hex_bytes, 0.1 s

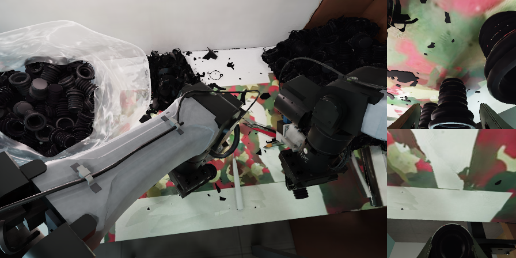R 242 472 81, 7 95 -32, 98 0 21, 35. L -19 506 100, -23 96 -17, 56 -1 -83, 64. Camera 541, 4 92 40, 100 -4 0

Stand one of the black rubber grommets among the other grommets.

8067807F381E8787AEC8E7DF7DA7758088217FC4E3
